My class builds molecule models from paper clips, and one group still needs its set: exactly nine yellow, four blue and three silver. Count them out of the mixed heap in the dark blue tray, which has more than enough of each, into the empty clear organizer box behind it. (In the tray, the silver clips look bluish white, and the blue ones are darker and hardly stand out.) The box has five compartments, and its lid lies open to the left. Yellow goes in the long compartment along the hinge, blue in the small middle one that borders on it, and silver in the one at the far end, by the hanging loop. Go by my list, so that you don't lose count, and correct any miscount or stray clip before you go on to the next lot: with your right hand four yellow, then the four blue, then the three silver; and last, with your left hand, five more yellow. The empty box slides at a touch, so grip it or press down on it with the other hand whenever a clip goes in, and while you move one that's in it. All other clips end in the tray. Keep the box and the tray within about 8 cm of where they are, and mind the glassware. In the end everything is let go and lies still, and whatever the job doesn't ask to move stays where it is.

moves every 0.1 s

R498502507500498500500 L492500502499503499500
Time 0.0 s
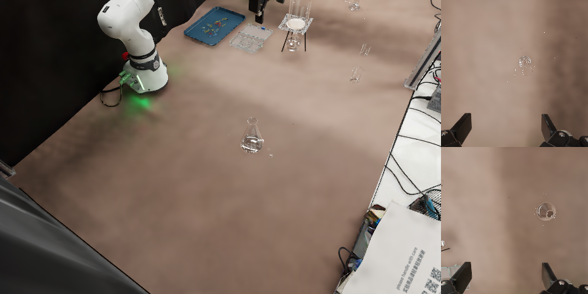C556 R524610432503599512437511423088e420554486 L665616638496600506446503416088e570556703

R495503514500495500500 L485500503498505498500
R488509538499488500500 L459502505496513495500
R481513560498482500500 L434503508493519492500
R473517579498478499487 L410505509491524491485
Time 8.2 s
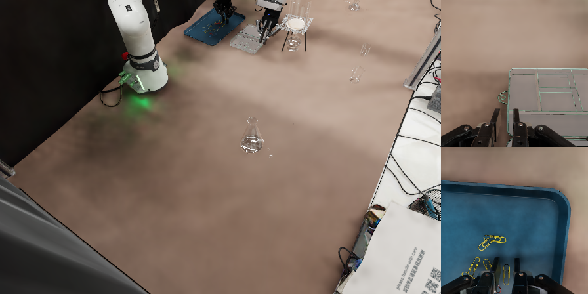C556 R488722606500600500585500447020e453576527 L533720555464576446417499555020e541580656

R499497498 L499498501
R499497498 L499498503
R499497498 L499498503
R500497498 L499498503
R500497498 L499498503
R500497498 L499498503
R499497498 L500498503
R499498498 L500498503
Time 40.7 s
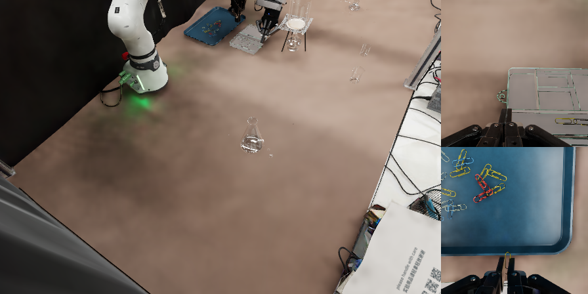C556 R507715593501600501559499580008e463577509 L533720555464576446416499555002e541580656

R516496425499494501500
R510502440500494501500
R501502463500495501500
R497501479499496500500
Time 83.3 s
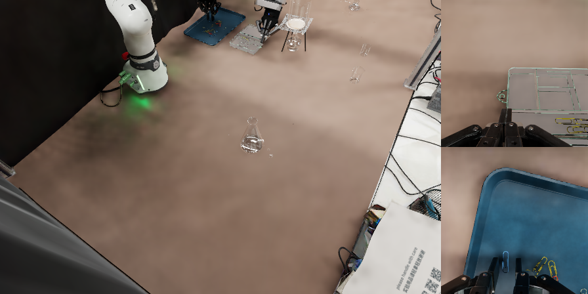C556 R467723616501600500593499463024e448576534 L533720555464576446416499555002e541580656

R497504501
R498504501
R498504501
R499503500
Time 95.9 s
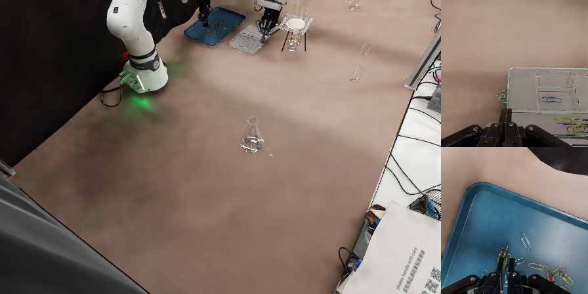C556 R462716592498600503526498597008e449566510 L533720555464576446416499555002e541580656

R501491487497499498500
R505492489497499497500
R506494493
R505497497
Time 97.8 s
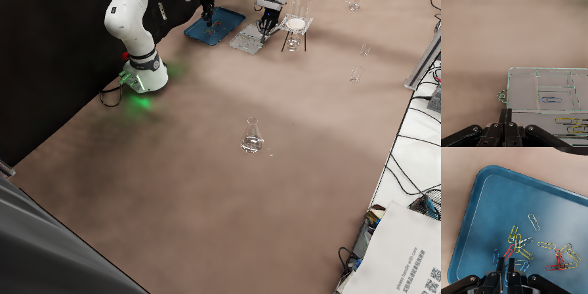C556 R471712586499600500531500595008e445563507 L533720555464576446416499555002e541580656

R568491462500512499500
R570494460500513499500
R569497461499513499500
R567503463500513499500
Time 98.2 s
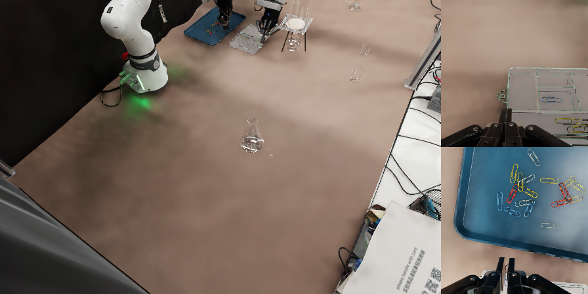C556 R493710573500600500544500590008e447564501 L533720555464576446416499555002e541580656

R564507467500512500500
R553514474501510501500
R545520479501508501500
R529520488501504501500
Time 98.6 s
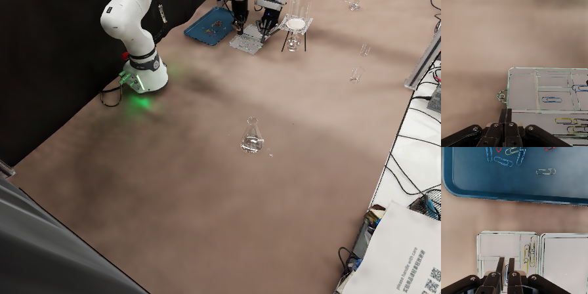C556 R509713564500600501554500584008e453567497 L533720555464576446416499555002e541580656

R517518495
R508514501
R505511502
R505508502
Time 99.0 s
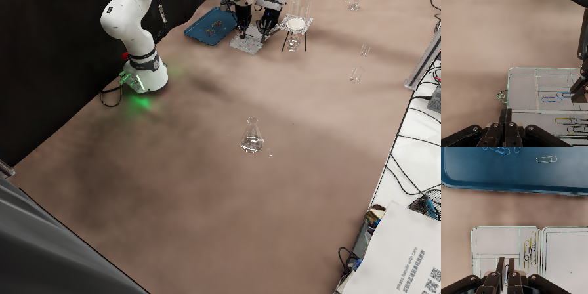C556 R510717563498600502554500584008e458570496 L533720555464576446416499555002e541580656

R506507501498500497500
R506505501499500497500
R506504501499501497500
R506503501
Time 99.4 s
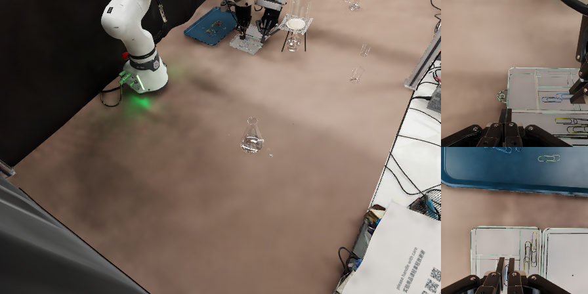C556 R511718563498600501553501585008e458571496 L533720555464576446416499555002e541580656

R506502501
R506502501
R505502501
R504502502
R503502502
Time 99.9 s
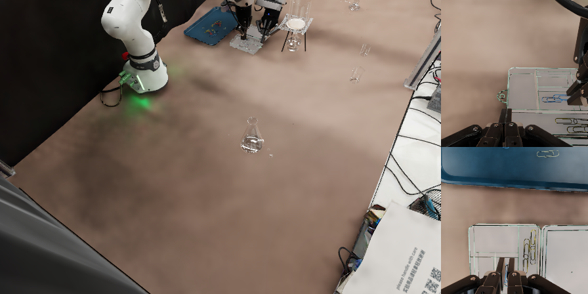C556 R512718563500600500554500584008e458571497 L533720555464576446416499555002e541580656

R502501502
hold
hold
hold
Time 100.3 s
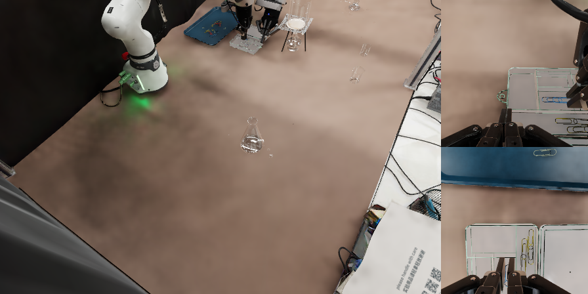C556 R512718564500600500554500584008e459572497 L533720555464576446416499555002e541580656

hold
hold
R499500499500500500513
R499500499500500500513
R499496499500500500513
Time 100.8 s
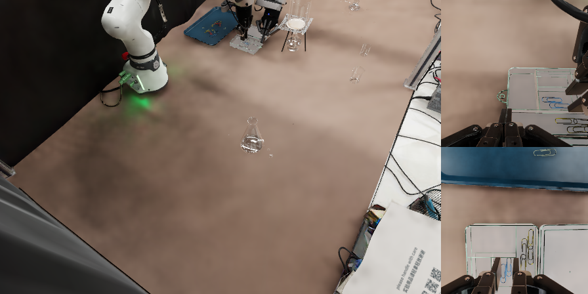C556 R512718564500600500554500584020e459572497 L533720555464576446416499555002e541580656

R499493499
R494488501500499500500
R489484503500497500500
R465480512500493500500
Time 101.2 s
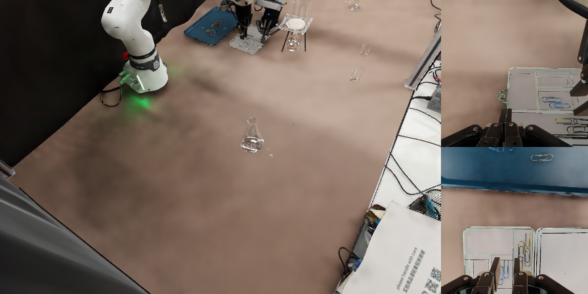C556 R511717566500600502553498585021e458571497 L533720555464576446416499555002e541580656

R442478516499489500500
R420481519498485500500
R409485518497484500500
R408494515497484499500
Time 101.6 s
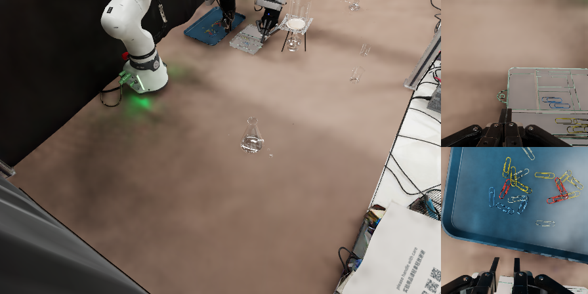C556 R489714577498600503540498592021e453567500 L533720555464576446416499555002e541580656

R412501513497485498500
R428511509497487497500
R445517506497489497500
R470516499497493496500
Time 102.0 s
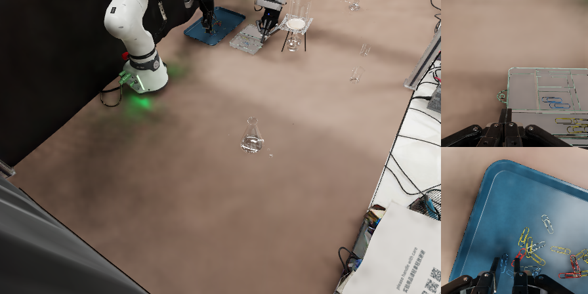C556 R466718583498600502526499596021e449565507 L533720555464576446416499555002e541580656

R488513495498496497500
R498507494
R500503494
R499501495
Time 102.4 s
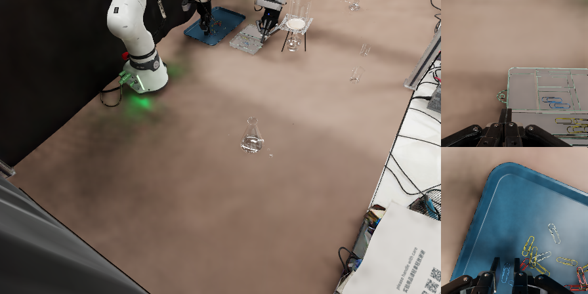C556 R465720582500600500524500597021e448566510 L533720555464576446416499555002e541580656

R498501496
R498501496
R498501496
R498501496
R498500497
R499500498
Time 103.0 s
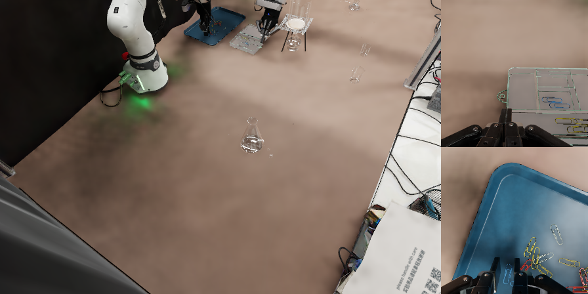C556 R464721582500600500524500597021e448566510 L533720555464576446416499555002e541580656

hold
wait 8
R501501499
R502503499
R501504500
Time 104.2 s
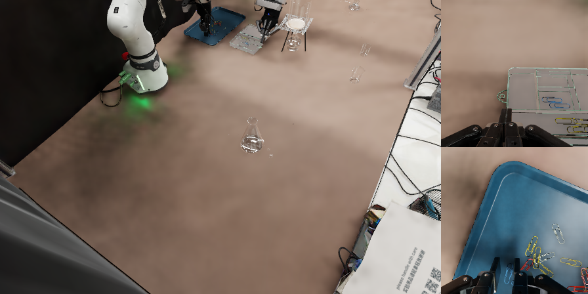C556 R465721581500600500524500597021e448566510 L533720555464576446416499555002e541580656

R500505501
R498504502
R497503503
R497503503
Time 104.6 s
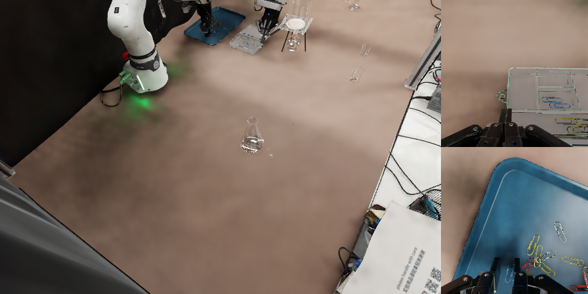C556 R465722581501600500524500597021e449566510 L533720555464576446416499555002e541580656

R497503503
R498503503
R498502503
R498502503
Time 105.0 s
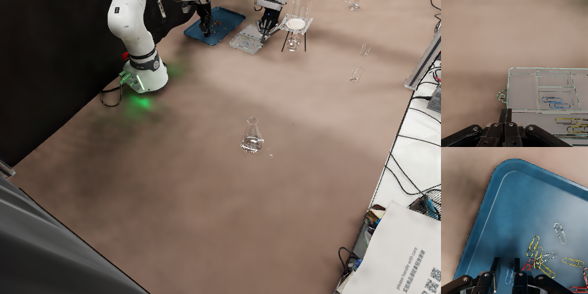C556 R465722581501600500524500597021e449566511 L533720555464576446416499555002e541580656

R499502502
R500502502
R500502502
R500501502
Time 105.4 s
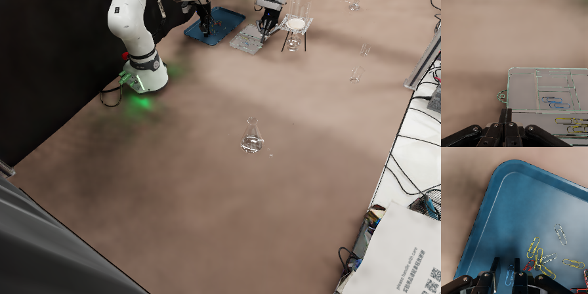C556 R464722581500600500524500597021e449566511 L533720555464576446416499555002e541580656

R501501502
hold
hold
hold
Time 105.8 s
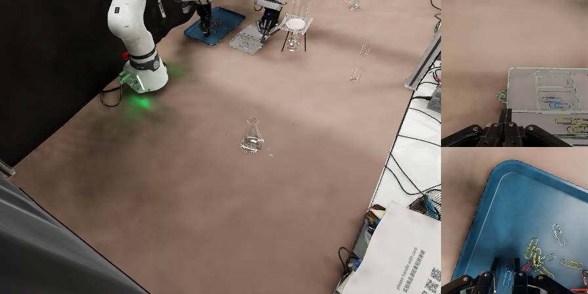C556 R465722582500600501524499597021e450567511 L533720555464576446416499555002e541580656

R500501499
R500502499
hold
hold
